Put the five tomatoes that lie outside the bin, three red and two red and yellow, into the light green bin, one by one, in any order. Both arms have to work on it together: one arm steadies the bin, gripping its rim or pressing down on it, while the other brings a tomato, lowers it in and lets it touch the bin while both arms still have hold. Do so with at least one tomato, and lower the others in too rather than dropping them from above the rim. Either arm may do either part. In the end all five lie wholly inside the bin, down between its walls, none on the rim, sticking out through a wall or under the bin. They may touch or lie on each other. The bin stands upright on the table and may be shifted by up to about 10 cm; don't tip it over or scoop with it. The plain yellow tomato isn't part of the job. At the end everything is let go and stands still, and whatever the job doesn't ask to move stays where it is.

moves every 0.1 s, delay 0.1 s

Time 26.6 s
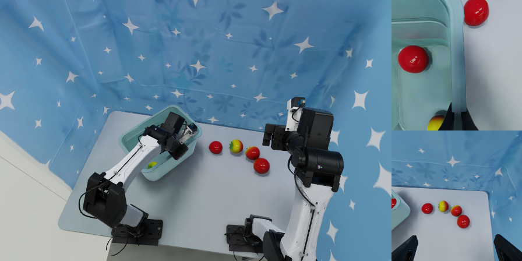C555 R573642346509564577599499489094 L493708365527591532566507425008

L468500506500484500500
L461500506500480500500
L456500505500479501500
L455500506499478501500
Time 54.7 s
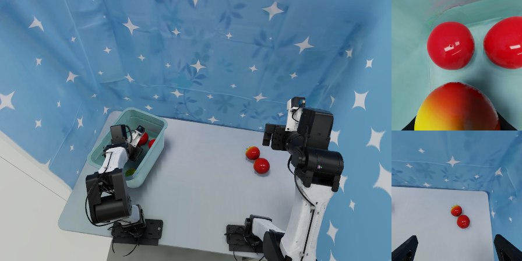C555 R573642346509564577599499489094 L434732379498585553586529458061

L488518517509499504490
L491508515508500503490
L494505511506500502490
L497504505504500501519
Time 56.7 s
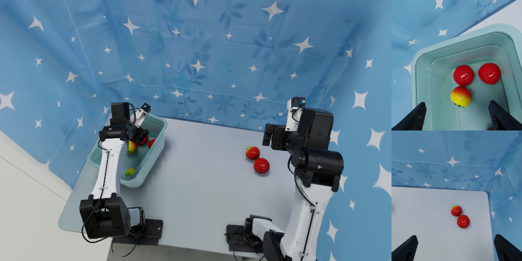C555 R573642346509564577599499489094 L448690383503576565579538452079

L567485483498500489500
L567494484499498488506
L566496486500495487506
L564501488500492486507
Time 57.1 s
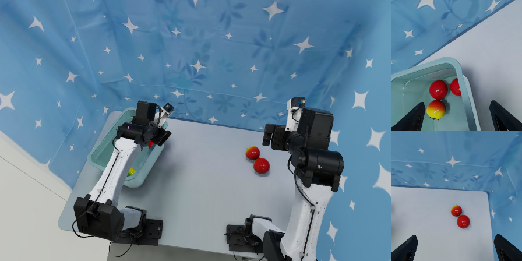C555 R573642346509564577599499489094 L473687378515577562578530444083

L563505491501490485500
L562512493500487485505
L562518493499486485500
L562519492498484484505
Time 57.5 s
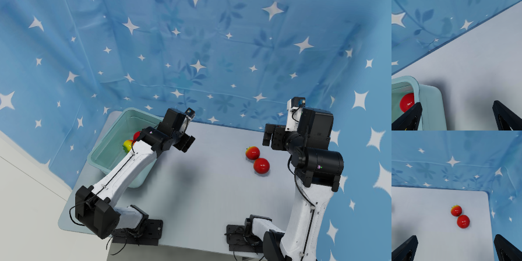C555 R573642346509564577599499489094 L496689373523575562581520445090

L562519492498483484500
L561519492498482484500
L562518492498482484500
L563514492498482484500
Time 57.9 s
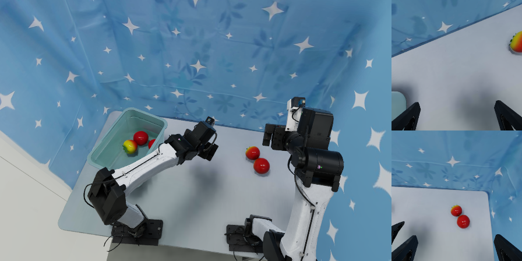C555 R573642346509564577599499489094 L518698368526576560587509451093

L565509493499482483500
L566507493500483483500
L565510492499484485500
L565512492498486487500
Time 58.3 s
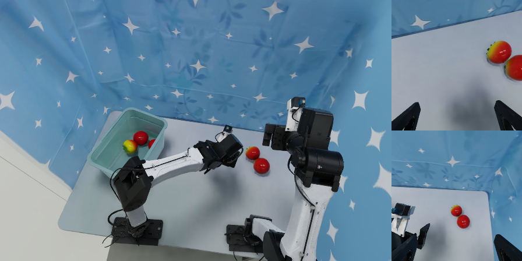C555 R573642346509564577599499489094 L540706363527576559592497461093

L565514491498488488500
L563515491498490490500
L562517490498493492500
L556518492499495495500
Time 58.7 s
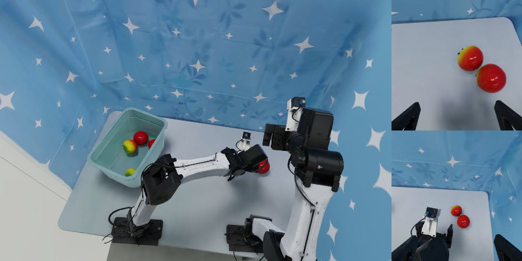C555 R573642346509564577599499489094 L563712359531575559594487468093

L548520493500497498500
L530519496
L518518499
L505511500500497502500
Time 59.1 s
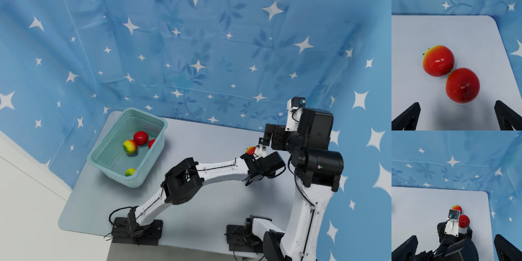C555 R573642346509564577599499489094 L579719357534574558593482468093

L500504500501497501500
L498500499
L497500499
L497500499
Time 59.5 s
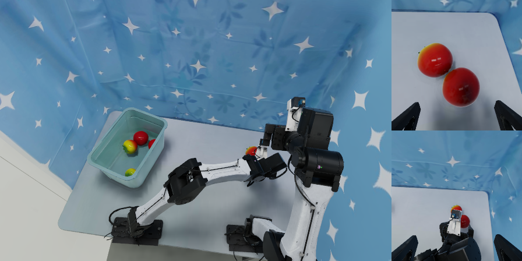C555 R573642346509564576599499489094 L581721358534574558593482469093

L497500499
L498500499
L498500498
hold
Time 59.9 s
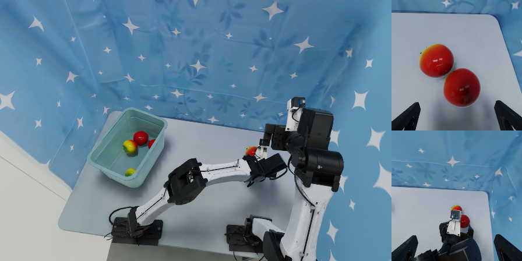C555 R573642346509564576599499489094 L580721358532574559594483470093

hold
hold
hold
hold
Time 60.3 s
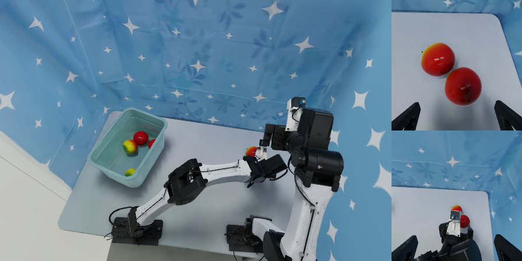C555 R573642346509564576599499489094 L580721357531574559594483471093

hold
L506506502
L510513503
L516527507
L518540509
L518545512
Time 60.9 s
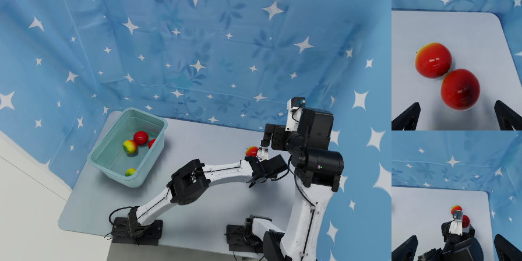C555 R573642346509564576599499489094 L583725358531574559594484471093

L516543514
L514530513
L513519513501501497500
L510507512501501496500
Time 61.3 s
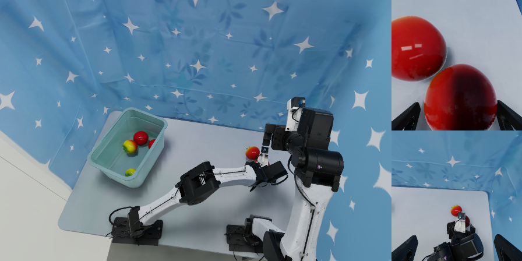C555 R573642346509564576599499489094 L586739359529576559595486471093

L507502510501501497500
L505501508
L504502506
L503504506
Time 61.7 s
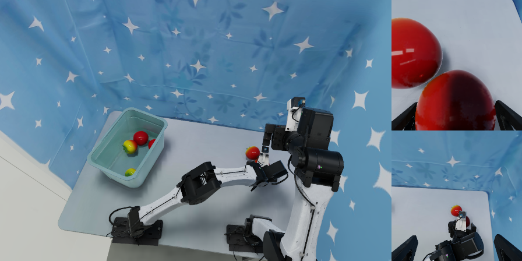C555 R573642346509564576599499489094 L588740361531574559594484471093

L501506506
L501506505500501500460
L501504503499501500460
L501502500499501499460
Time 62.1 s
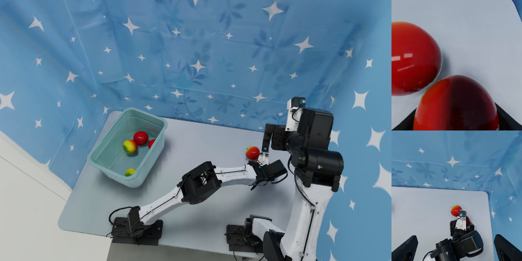C555 R573642346509564576599499489094 L588741362531574560594484471072

L501502499499501500460
L501502499499501500460
L500502500500500500460
L496496498
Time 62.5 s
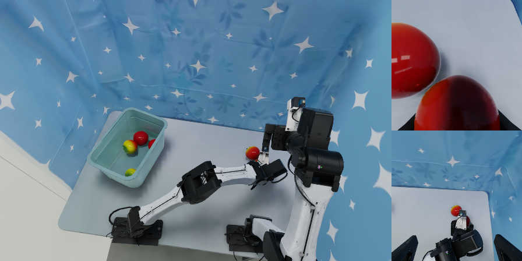C555 R573642346509564576599499489094 L589741362532574559594483470067

L492489496
L478479494499499501490
L464469492
L447458493499498503490
L439447497500497501490
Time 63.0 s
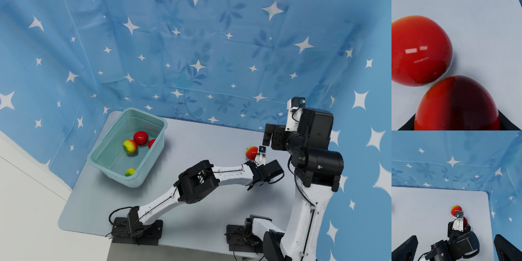C555 R573642346509564576599499489094 L582740361530576558594486470067

L436441501501496499490
L435441503502497499490
L434448504502497500490
L432455504501498502490
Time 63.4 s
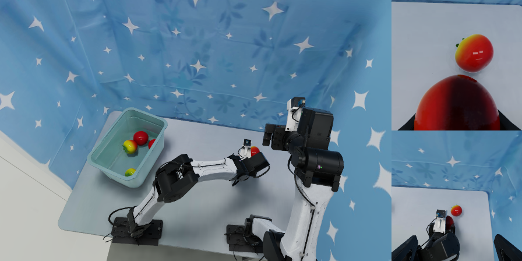C555 R573642346509564576599499489094 L562726362527576559596487474067

L430460505500498503490
L430461506500499503490
L430461507500499503490
L430463508500499503490
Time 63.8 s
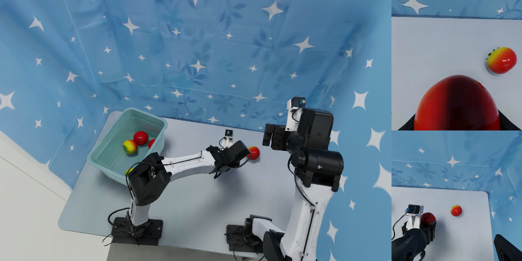C555 R573642346509564576599499489094 L541714366523576560597488478067

L430464507499500504490
L430467506499500505490
L435471503498501505490
L440475500498502505490
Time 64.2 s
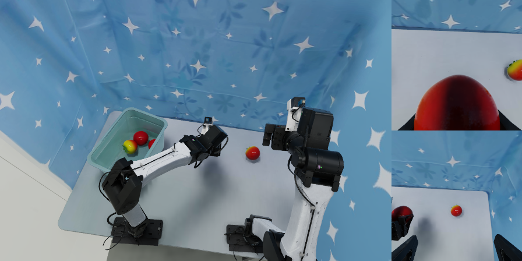C555 R573642346509564576599499489094 L520702372520576562598489482067

L453482495498503504490
L464488492498503504490
L479494490498503503490
L489498490498503502490
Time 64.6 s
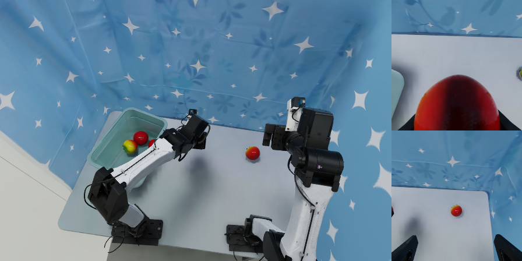C555 R573642346509564576599499489094 L506696375517577561598491483067

L493498490
L494497492
L494496493
L494496493
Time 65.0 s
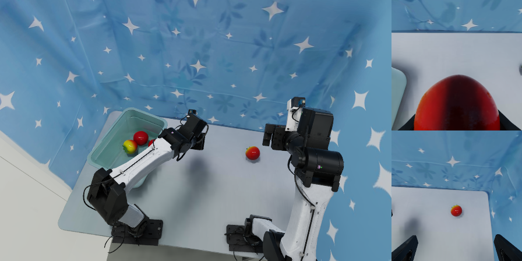C555 R573642346509564576599499489094 L505697374518578559598493481067

L495496494
L497497496
L499499498
hold
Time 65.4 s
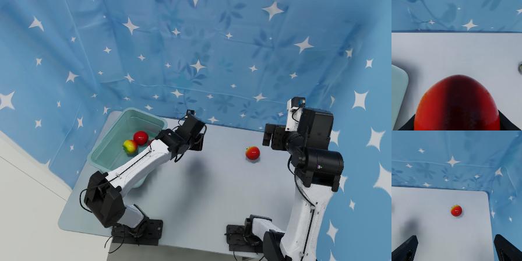C555 R573642346509564576599499489094 L504695372518578560598492481067

hold
hold
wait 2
L492497502499501500490
L483494503498502500490
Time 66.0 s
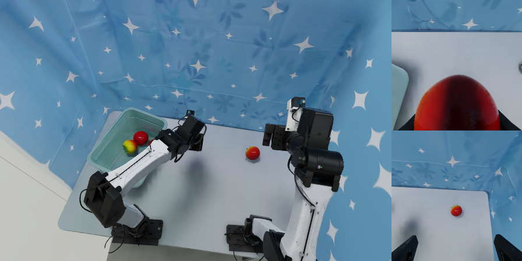C555 R573642346509564576599499489094 L504695372518578560598492481067

L468488505497504499490
L458481505497506498490
L450476505496509498490
L447474504495513498490
